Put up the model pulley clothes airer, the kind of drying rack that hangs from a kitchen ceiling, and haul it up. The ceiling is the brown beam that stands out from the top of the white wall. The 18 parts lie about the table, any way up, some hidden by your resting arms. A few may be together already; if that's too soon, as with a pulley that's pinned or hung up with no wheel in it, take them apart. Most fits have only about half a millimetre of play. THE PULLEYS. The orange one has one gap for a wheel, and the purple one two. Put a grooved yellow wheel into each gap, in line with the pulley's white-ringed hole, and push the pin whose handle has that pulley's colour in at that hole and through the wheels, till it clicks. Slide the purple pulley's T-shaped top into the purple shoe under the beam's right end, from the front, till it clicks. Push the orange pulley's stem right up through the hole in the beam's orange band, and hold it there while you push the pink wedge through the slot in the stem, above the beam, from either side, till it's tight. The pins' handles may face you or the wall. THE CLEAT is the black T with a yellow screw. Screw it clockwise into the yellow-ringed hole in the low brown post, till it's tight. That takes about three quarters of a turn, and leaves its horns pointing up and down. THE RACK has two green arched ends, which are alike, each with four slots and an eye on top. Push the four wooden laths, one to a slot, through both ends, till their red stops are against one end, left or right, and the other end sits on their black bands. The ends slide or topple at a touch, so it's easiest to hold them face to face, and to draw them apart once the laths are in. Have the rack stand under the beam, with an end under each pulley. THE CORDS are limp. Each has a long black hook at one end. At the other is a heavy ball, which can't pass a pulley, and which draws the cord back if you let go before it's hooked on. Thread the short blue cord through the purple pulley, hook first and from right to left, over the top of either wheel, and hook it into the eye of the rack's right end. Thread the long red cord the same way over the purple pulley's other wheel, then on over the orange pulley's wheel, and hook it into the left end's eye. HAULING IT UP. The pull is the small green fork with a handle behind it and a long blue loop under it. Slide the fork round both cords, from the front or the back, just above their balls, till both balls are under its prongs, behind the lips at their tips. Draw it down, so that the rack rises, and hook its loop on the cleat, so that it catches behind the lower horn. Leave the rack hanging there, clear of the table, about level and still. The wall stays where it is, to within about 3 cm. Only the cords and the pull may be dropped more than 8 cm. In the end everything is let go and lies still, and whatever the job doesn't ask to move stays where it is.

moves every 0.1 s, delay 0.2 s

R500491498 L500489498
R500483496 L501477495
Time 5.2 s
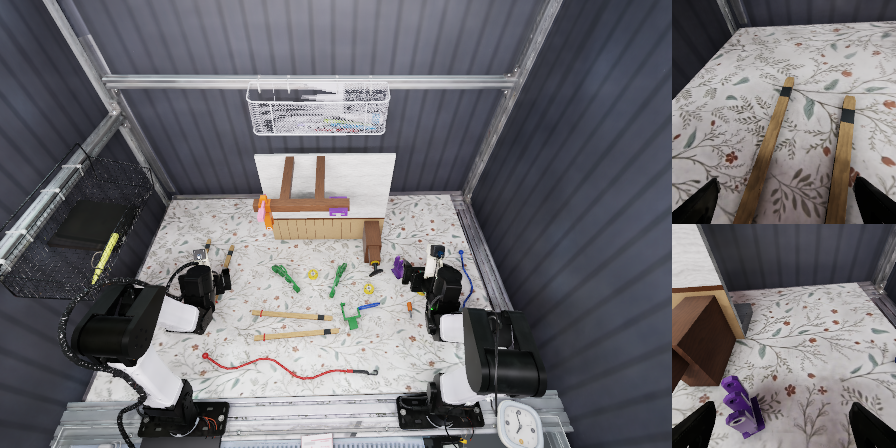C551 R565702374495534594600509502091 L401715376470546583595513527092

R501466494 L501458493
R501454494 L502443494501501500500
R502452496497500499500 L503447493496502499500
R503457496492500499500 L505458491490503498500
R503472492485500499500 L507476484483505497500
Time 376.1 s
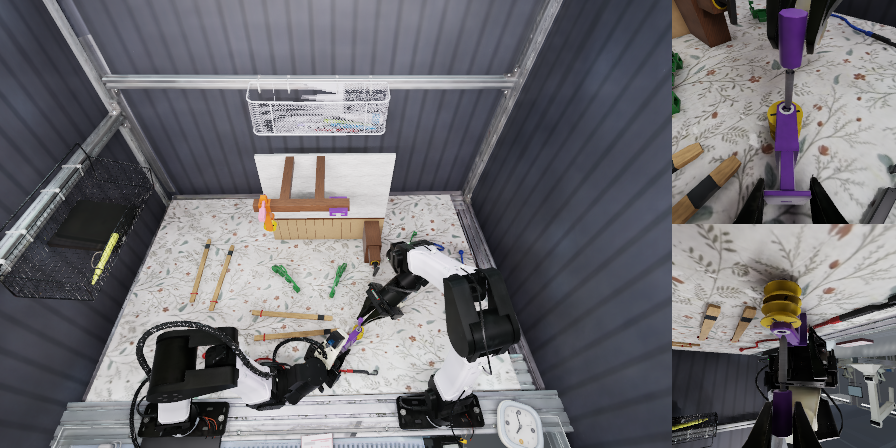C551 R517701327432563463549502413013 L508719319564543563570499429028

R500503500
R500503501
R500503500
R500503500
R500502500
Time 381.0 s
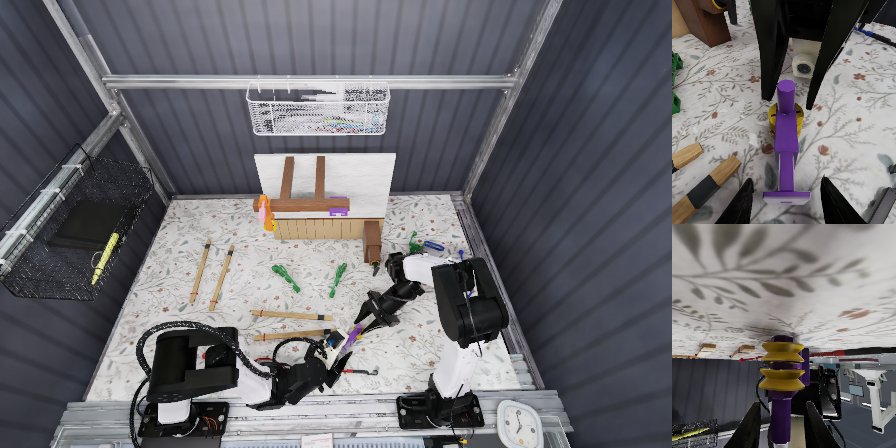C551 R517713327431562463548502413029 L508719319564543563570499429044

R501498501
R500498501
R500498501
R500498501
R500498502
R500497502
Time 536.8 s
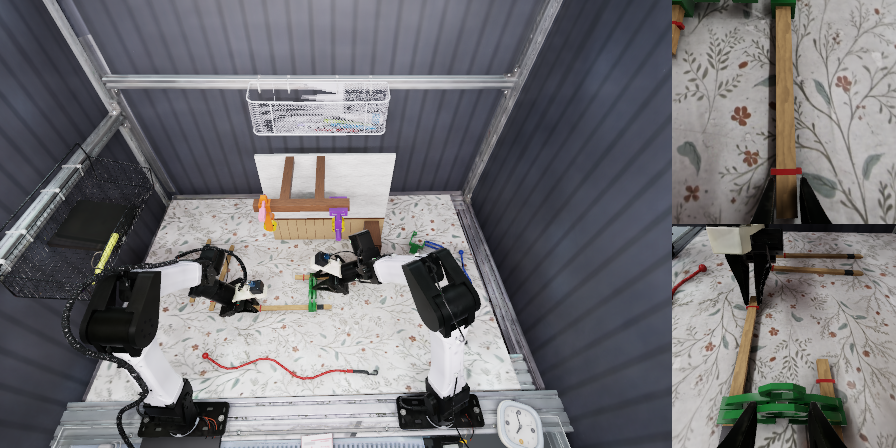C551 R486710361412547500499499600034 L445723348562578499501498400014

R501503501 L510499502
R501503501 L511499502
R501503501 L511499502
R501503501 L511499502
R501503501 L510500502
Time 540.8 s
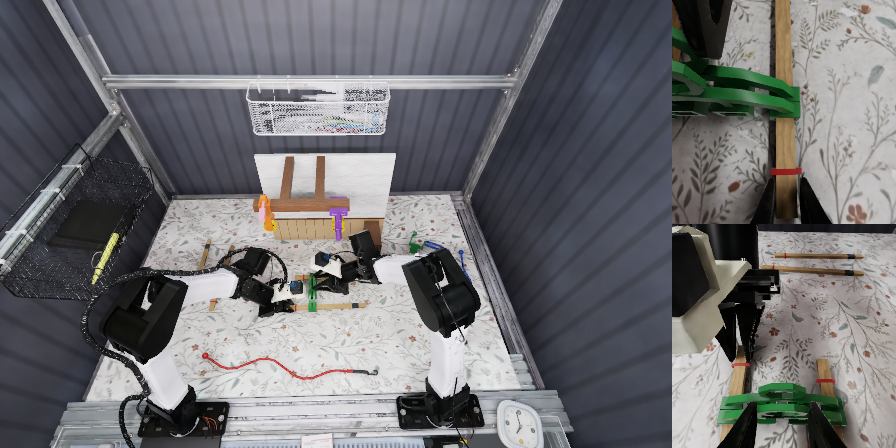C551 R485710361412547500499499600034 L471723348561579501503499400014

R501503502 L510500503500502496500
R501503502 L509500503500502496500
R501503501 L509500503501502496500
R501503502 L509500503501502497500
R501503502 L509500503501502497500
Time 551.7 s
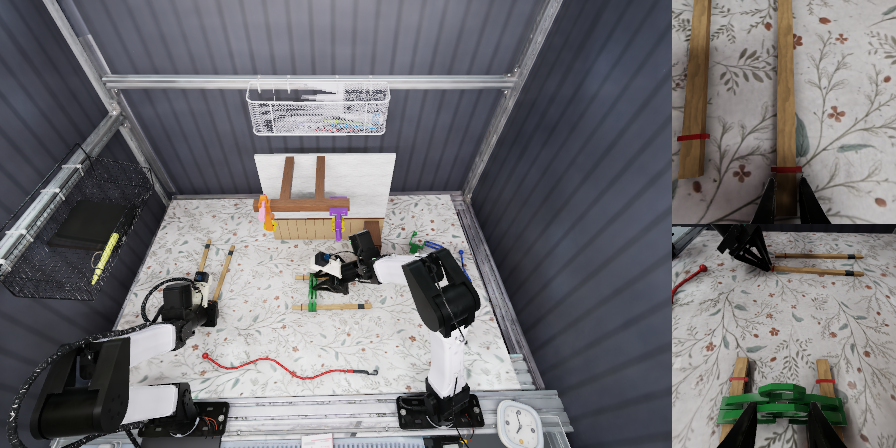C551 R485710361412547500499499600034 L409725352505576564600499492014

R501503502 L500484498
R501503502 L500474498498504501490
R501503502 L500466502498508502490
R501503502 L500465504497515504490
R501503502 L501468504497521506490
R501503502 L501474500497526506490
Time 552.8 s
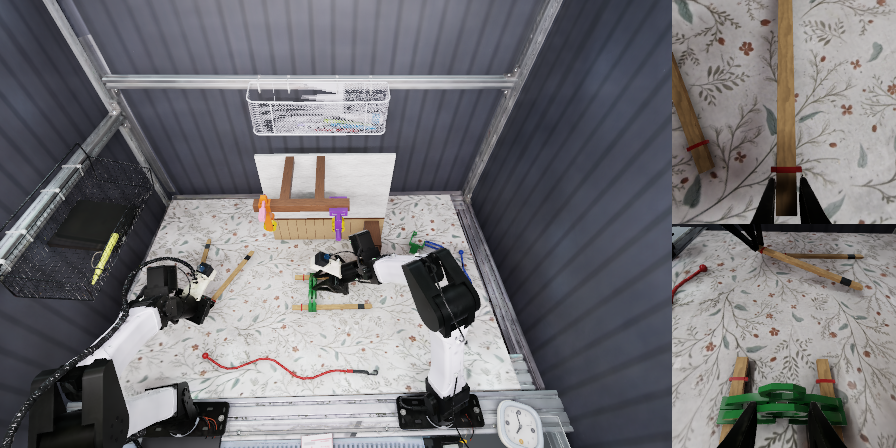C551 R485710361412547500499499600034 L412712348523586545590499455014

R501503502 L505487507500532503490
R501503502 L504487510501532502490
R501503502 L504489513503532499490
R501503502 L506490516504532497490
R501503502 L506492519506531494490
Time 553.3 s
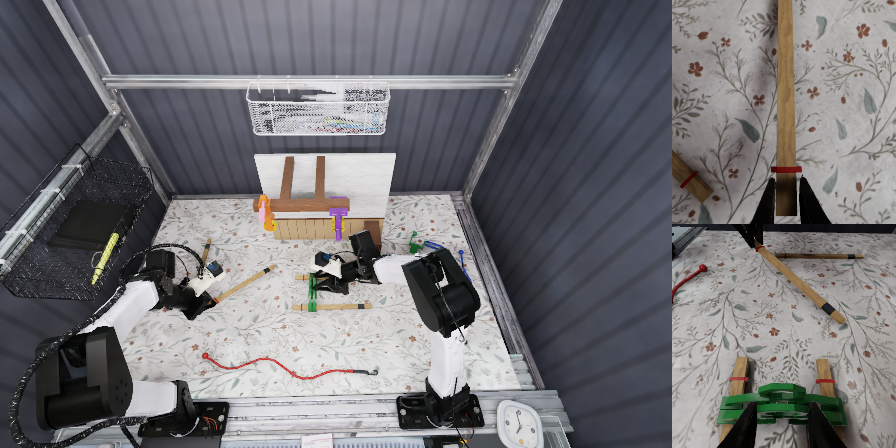C551 R485710361412547500499499600034 L415711348534589529569497428014

R501503502 L506494522507531493490
R501503502 L507496525508531491490
R501503502 L507497527509530490490
R501503502 L509498528509530489490
R501503502 L511500528509530488490
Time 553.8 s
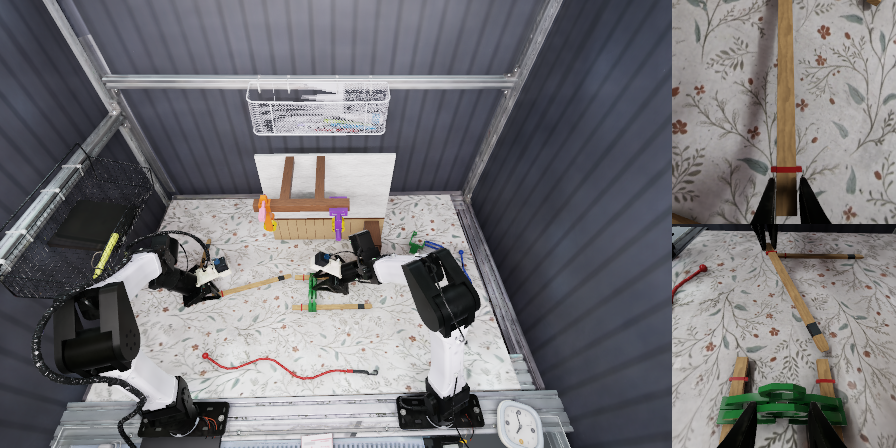C551 R485710361412547500499499600034 L417712355548586513538493408014

R501503502 L515506524508527488490
R502503502 L519511519507524488490
R501503502 L521512509505516491490
R501503502 L520511506505509493490
R502503502 L513503505505504495490
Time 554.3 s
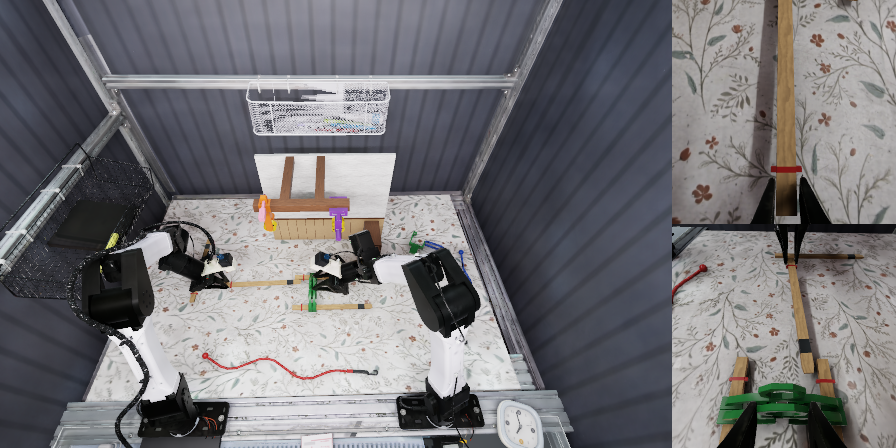C551 R485710361412547500499499600034 L421718364560580500506495400014

R501503502 L506500506505502496490
R501503502 L502498506504501497490
R501503502 L502498505503500497490
R501503502 L502498505503500497490
R501503502 L502498504502500497490
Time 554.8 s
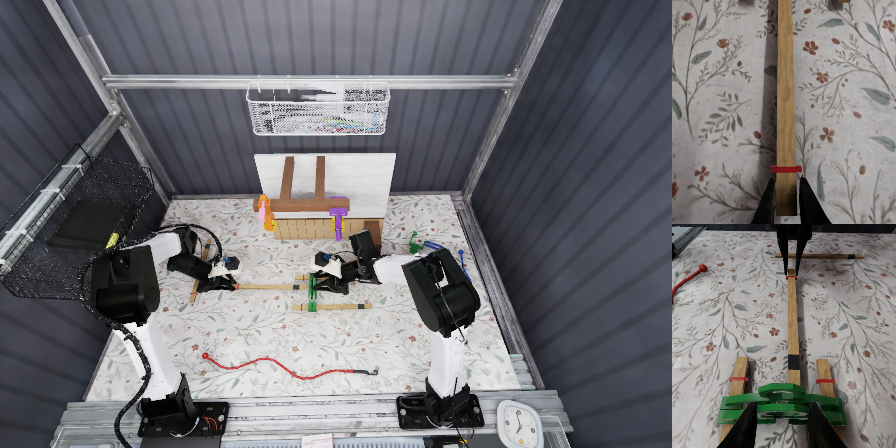C551 R485710361412547500499499600034 L424720365562579498500497400014

R501503502 L501498503502500497490
R501503502 L500499502
R501503502
R501503502
R501503502
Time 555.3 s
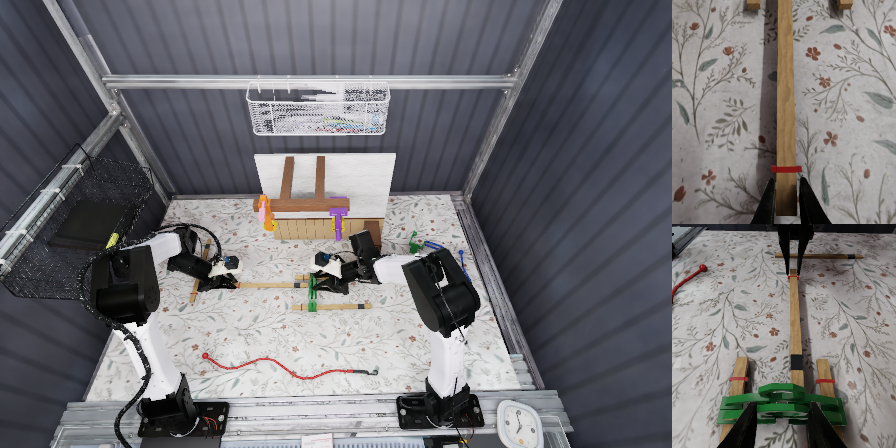C551 R485710361412547500499499600034 L425719365564577499500499400014

R501503502
R501503502
R501503502
R501503502
R502503502
R502503502
R501503502
R501503502
R501503502
R501503502 L499499500
R501503502 L498499499500498499490
R501503502 L498499499
R501503502 L499499499
R502503502 L501499498
R501503502 L502499497
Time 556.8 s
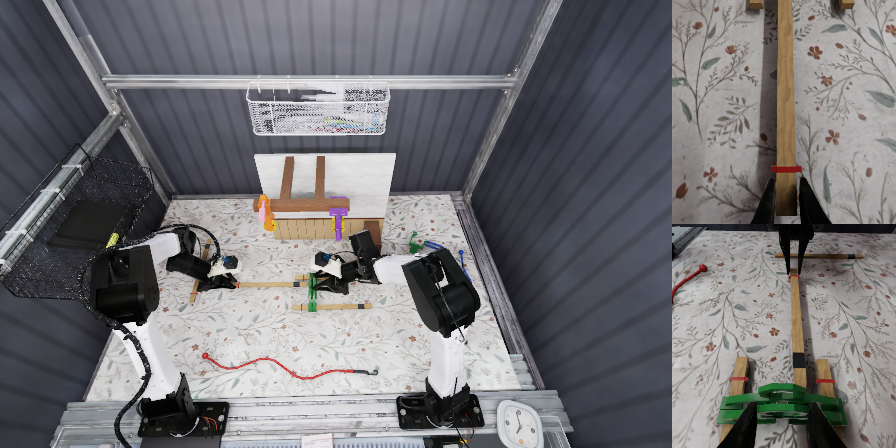C551 R485710361412547500499499600034 L424719366564577500501500400014

R501503502 L502499497
R501503502 L501499498
R501503502 L500498500
R501503502 L500497501
R501503502 L500497500
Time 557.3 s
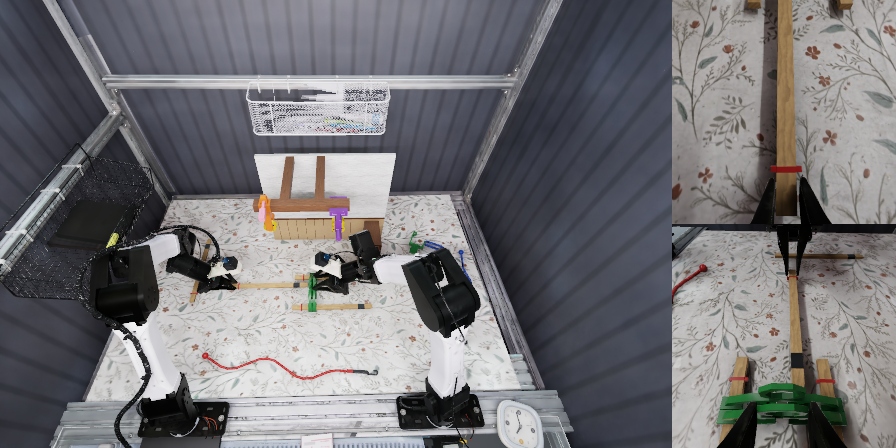C551 R485710361412547500499499600034 L425720365565576500501499400014

R501503502 L500497500
R501503502 L500498500
R502503502 L500498500
R501503501 L500498501
R501503502 L500497501
R502503502 L500497501
R501503502 L500498501
R501503502
R501503502
R501503502
R501503502
R501503501 L502500500
R501503502 L504500500500501500490
R501503502 L504500500
R501503502 L503500500
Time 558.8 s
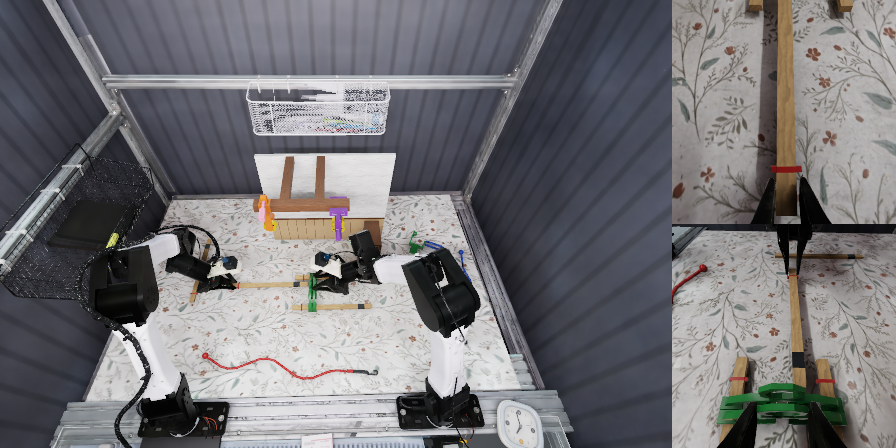C551 R485710361412547500499499600034 L425719365565576500501499400014

R501503502 L503500500
R501503502 L503500500
R502503502 L503500500
R501503502 L503500500
R501503502 L502500500
R501503502
R502503502 L501500500
R501503502 L502500500
R501503502 L502500500
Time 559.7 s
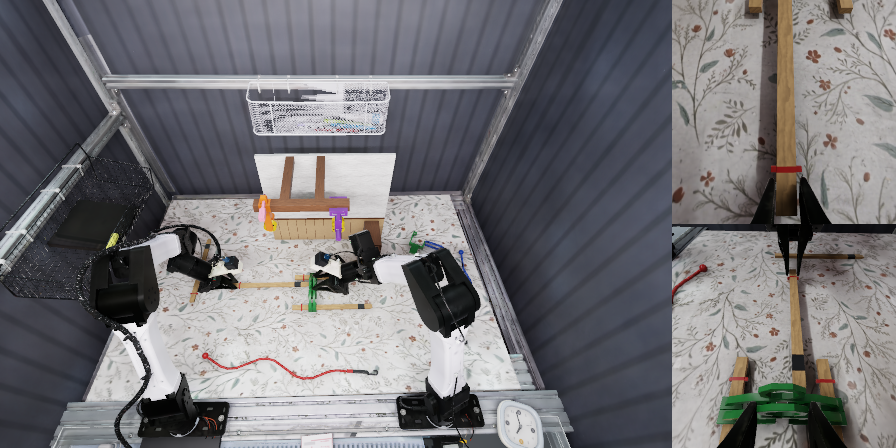C551 R485710361412547500499499600034 L426719365565576500501499400014

R502503502 L503500500
R502503502 L502500499
R501503502 L502500499
R501503502 L502500499
R501503501 L503500500
R502503502 L503500500
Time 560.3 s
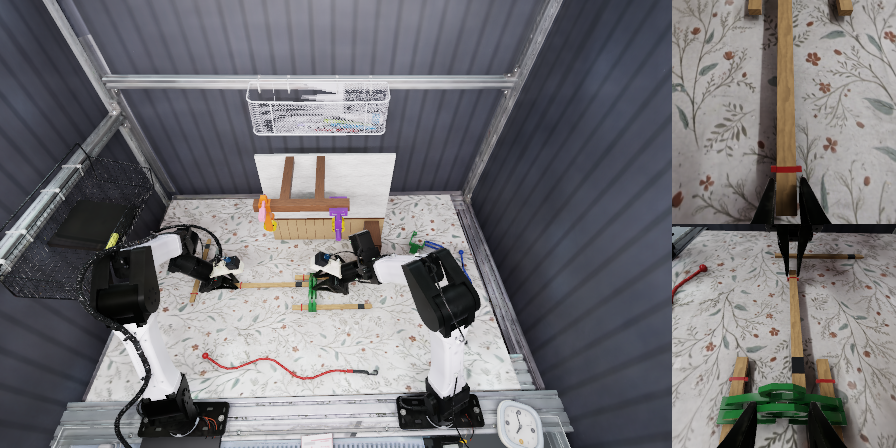C551 R485710361412547500499499600034 L427719365565576500501499400014

R501503502 L503500500
R502503502
R501503502
R501503502
R501503502
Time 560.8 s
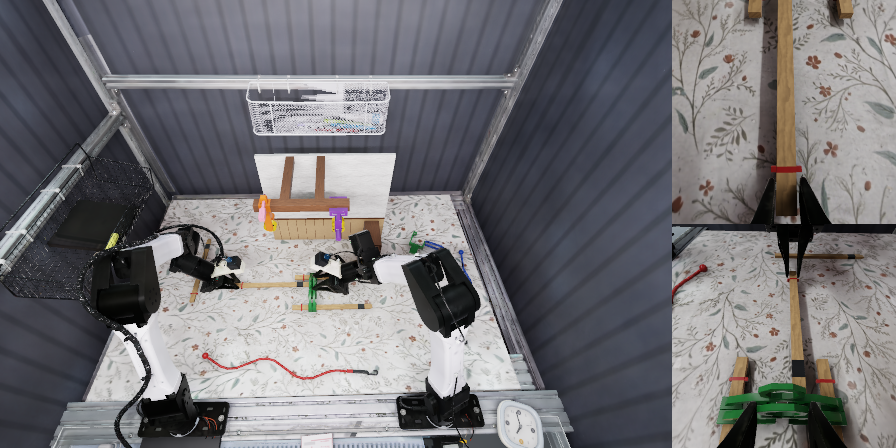C551 R485710361412547500499499600034 L427719365565576500501499400014

R501503502
R501503502
R501503502
R501503502
R501503501
R501503502
R501503502 L501498500500500501509
R501503501 L503497499
R501503502 L504497499
R501503502 L505498500
R501503502 L504500500
R501503502 L504501500
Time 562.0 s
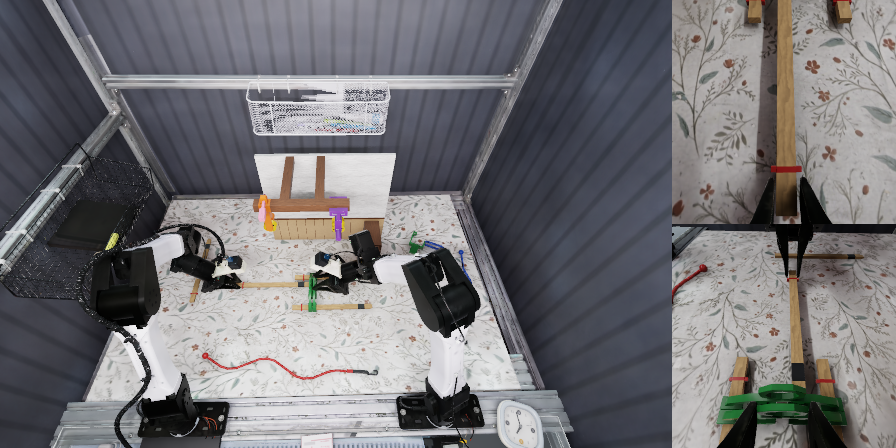C551 R485710361412547500499499600034 L429718365565576500501500400014

R501503502 L505501500
R501503502 L506501501
R501503502 L507501501
R502503502 L508501501
R502503502 L505501500
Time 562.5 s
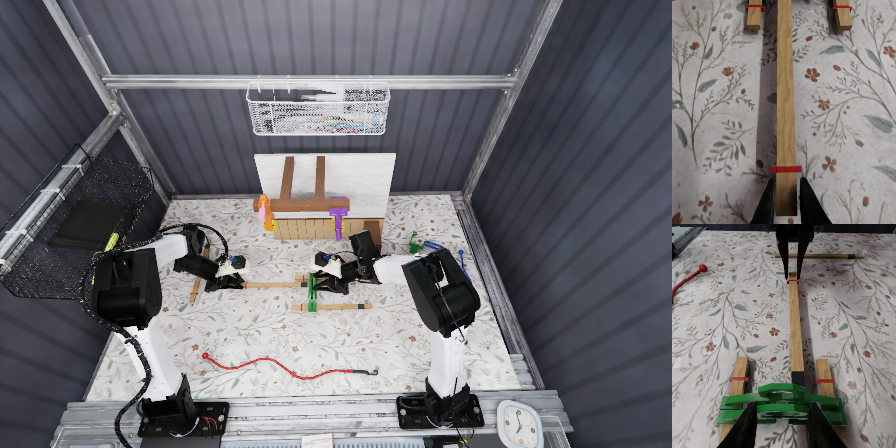C551 R485710361412547500499499600034 L431718365565576500501499400014

R501503502 L505501500
R501503502 L506501500
R501503502 L507501501
R501503502 L508501501
R501503502 L508501501
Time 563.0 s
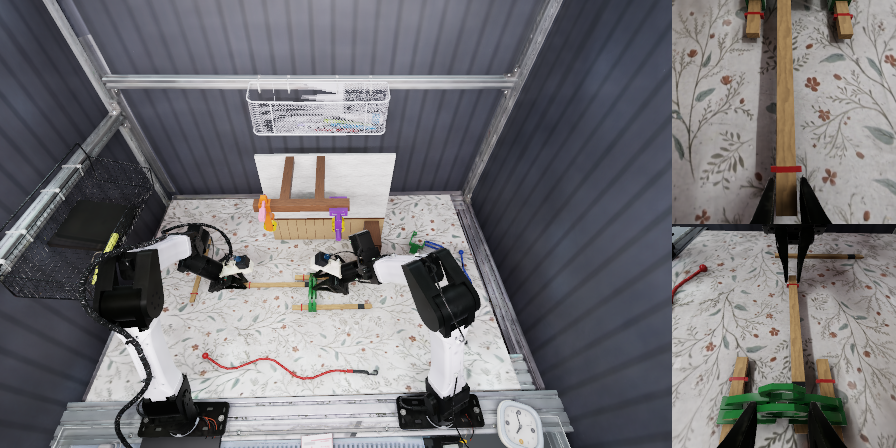C551 R485710361412547500499499600034 L434718365564576500501499400014

R501503502 L508501501
R501503502 L508501501
R501503502 L508501501
R501503502 L508501501
R502503502 L508501501
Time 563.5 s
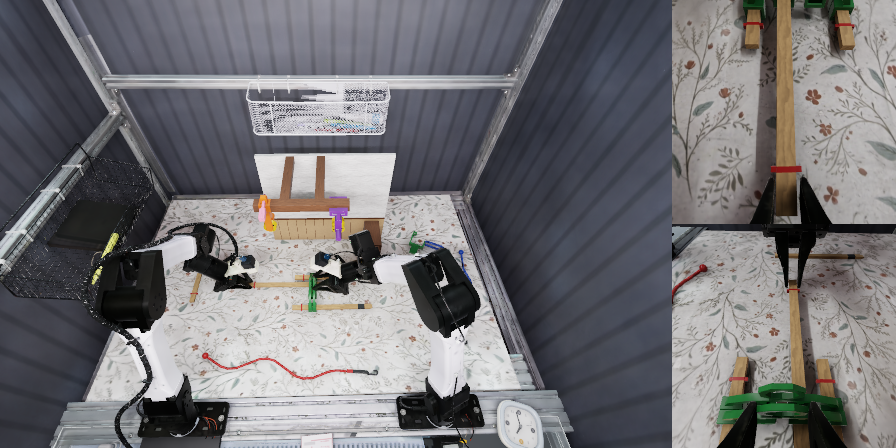C551 R485710361412547500499499600034 L438718365564576499501499400014

R501503502 L508501501
R501503502 L508501501
R501503502 L508501501
R501503502 L508501502
R502503502 L508501502
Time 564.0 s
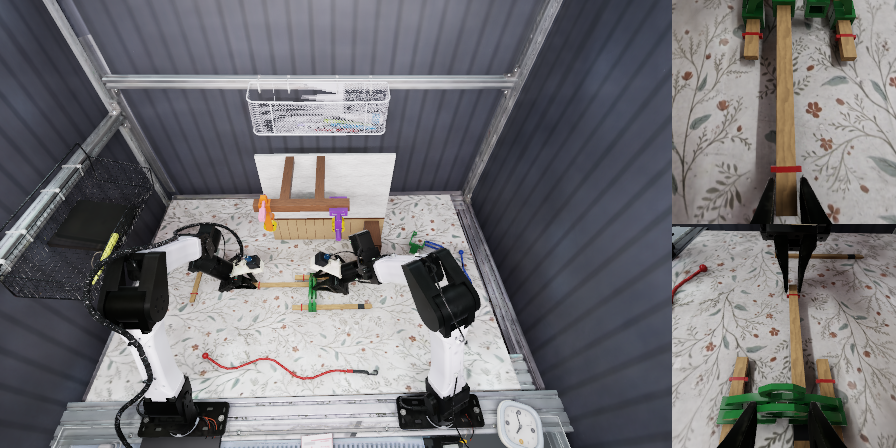C551 R485710361412547500499499600034 L442718365564576499501498400014

R502503502 L508502502
R501503502 L508502502
R501503502 L508502502
R501503502 L508501502
R501503502 L508501502
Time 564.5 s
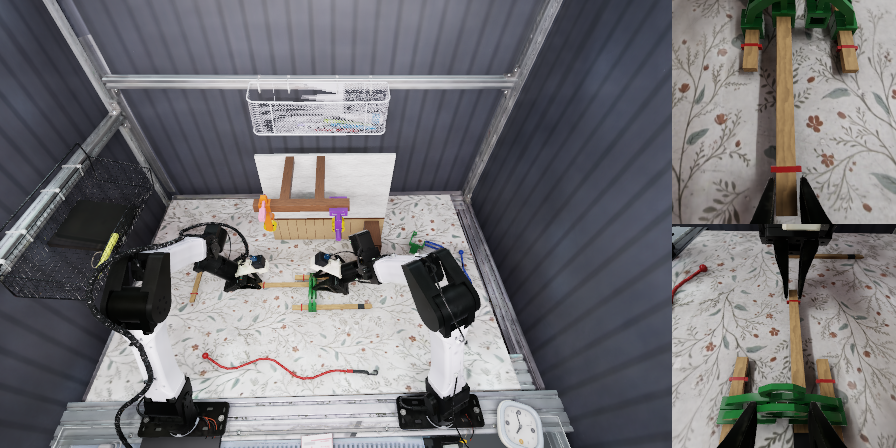C551 R485710361412547500499499600034 L445718365565576499501498400014

R501503502 L508501502
R501503502 L508501502
R501503501 L508501502
R501503502 L507501502
R502503502 L507502502
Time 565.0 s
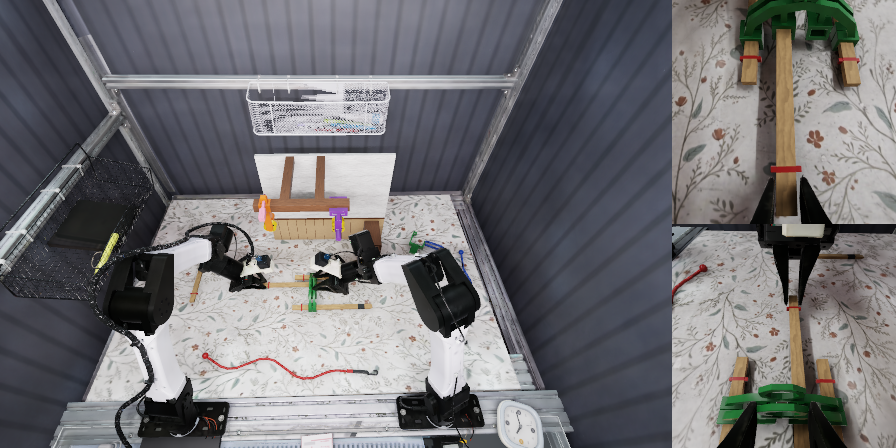C551 R485710361412547500499499600034 L449718365565576499501498400014

R501503502 L508502502
R501503501 L508501502
R501503502 L508501502
R501503502 L507501502
R501503502 L507502503
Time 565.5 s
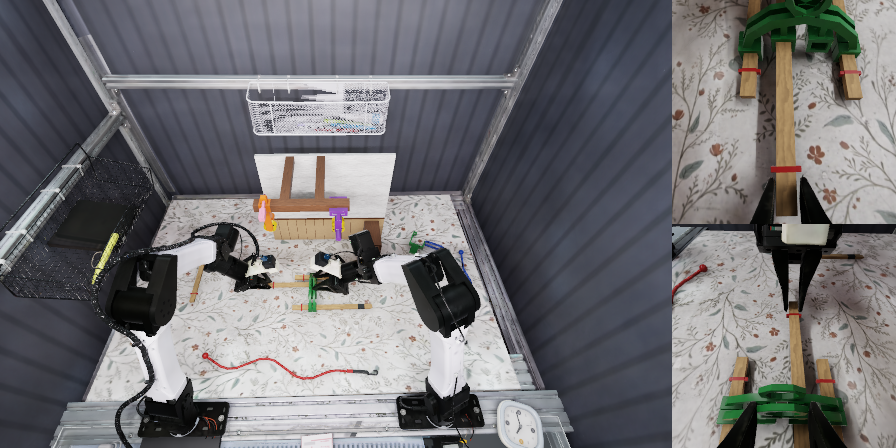C551 R485710361412547500499499600034 L452718365565576499501498400014

R501503502 L507502503
R502503502 L508502503
R501503502 L508502503
R501503502 L508502503
R501503502 L508502503502501501500
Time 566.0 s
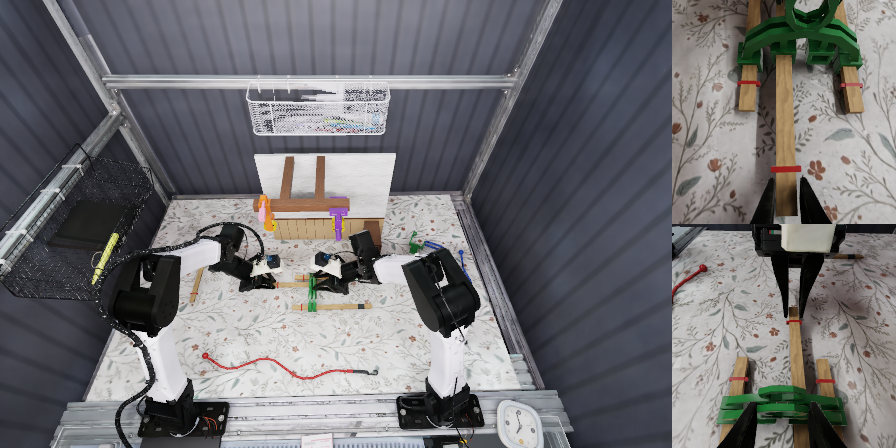C551 R485710361412547500499499600034 L456718365565576499501498400014

R501503502 L508502503
R502503502 L508502503
R501503502 L509502503
R501503502 L510503503
R501503501 L510503503
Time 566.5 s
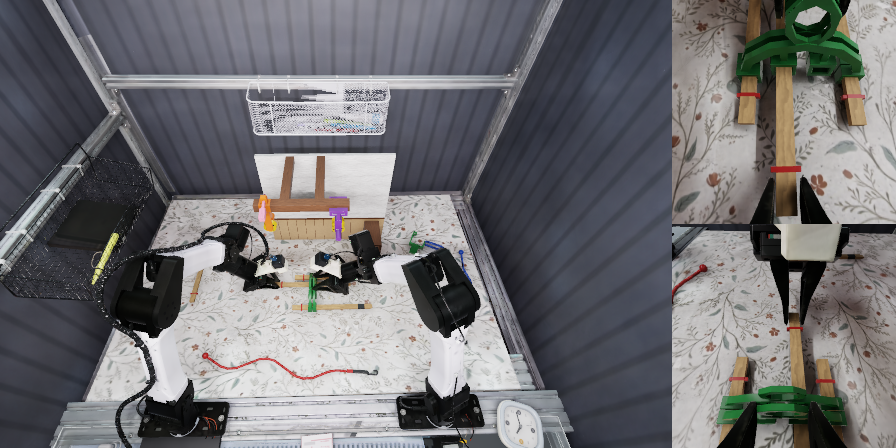C551 R485710361412547500499499600034 L459718365565576499501498400014

R502503502 L511503503
R502503502 L511503503
R501503502 L511503503
R501503502 L511503503
R501503502 L511503503
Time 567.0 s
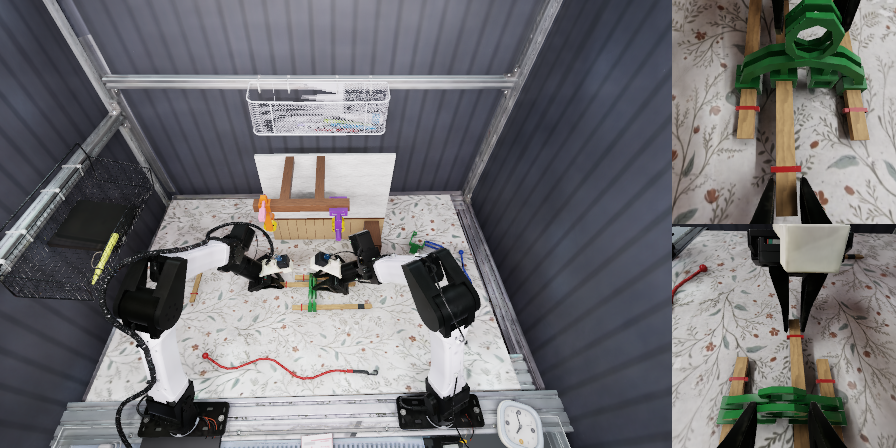C551 R485710361412547500499499600034 L462718365565576499501498400014

R502503502 L512503503
R501503502 L512503503
R502503502 L513503503
R501503502 L514503503
R501503502 L515503504
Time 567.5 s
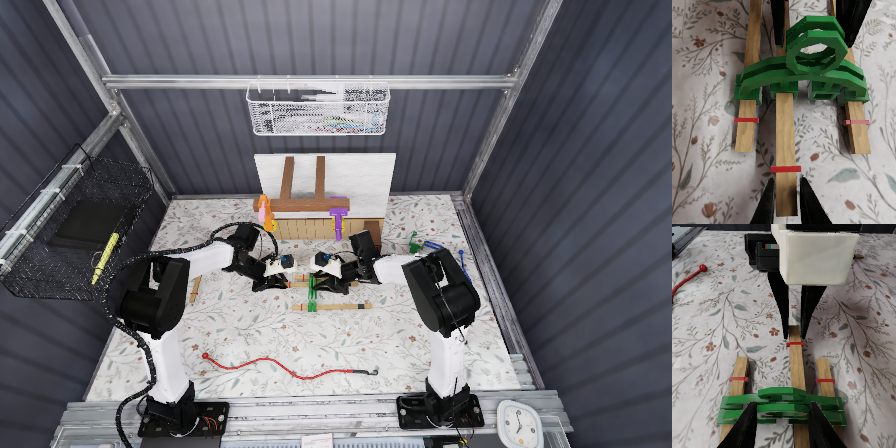C551 R485710361412547500499499600034 L465718365565576500502498400014

R501503502 L515503504
R501503502 L516503504
R502503502 L518503504
R501503502 L520502504502502499500
R501503502 L521502504502502498500
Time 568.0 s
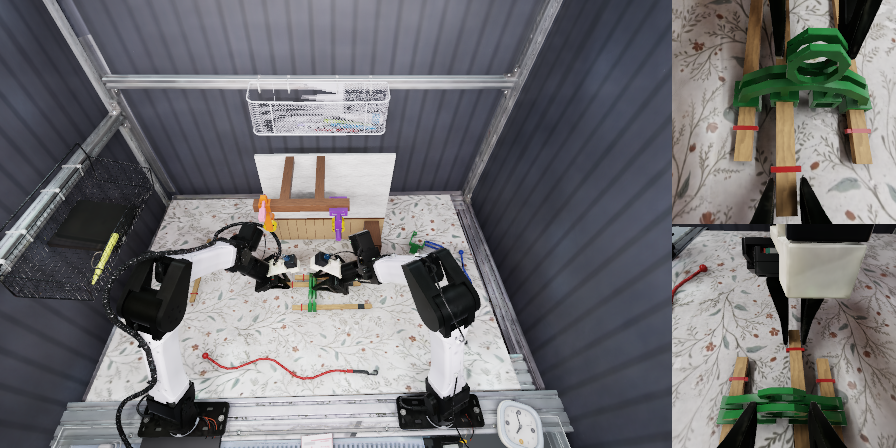C551 R485710361412547500499499600034 L467718365564577500503498400014

R502503502 L523502504502503498500
R501503502 L500500500500500500500
R501503502 L500500500
R501503502
R502503502
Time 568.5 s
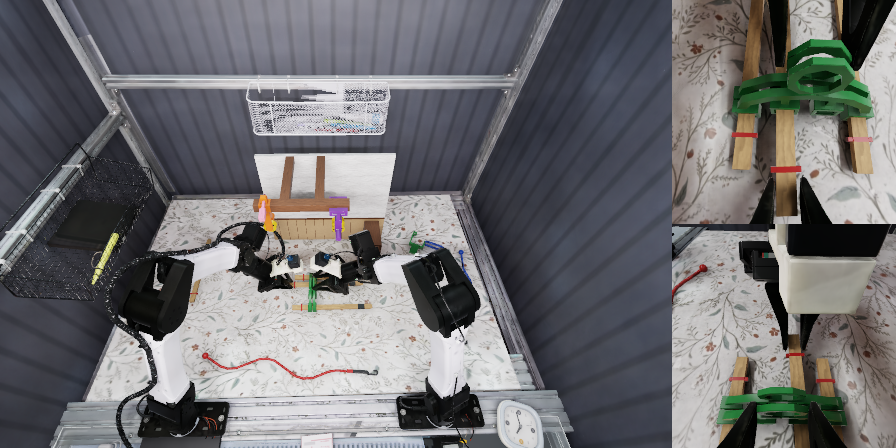C551 R485710361412547500499499600034 L468718365563578501504497400014

R501503502 L501500500500500500514
R501503502 L500500500500500500512
R501503502 L500501500500500500506
R501503502
R501503502 L499501502
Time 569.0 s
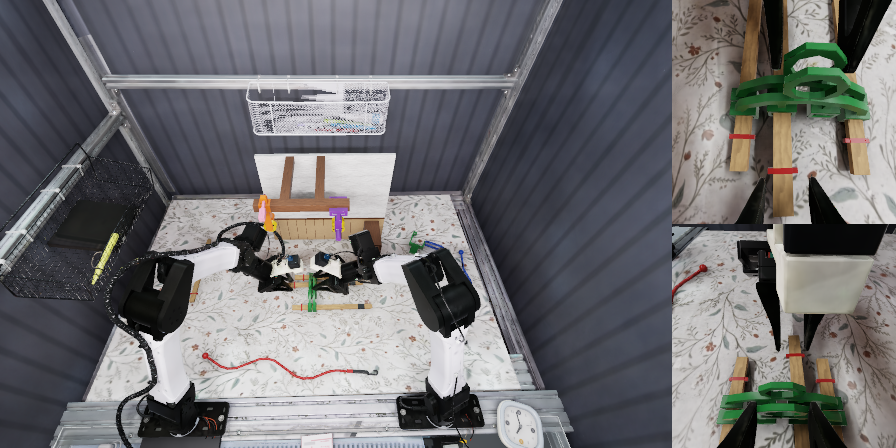C551 R485710361412547500499499600034 L468718364563577500504496400026

R502503502 L499500502
R501503502 L499500502
R501503502 L498500502
R501503502 L495497503
R501503502 L492494503
R501503502 L488488502
R501503502 L485481502
R502503502 L479472504
R501503502 L475465504
R501503502 L462462496502494501508
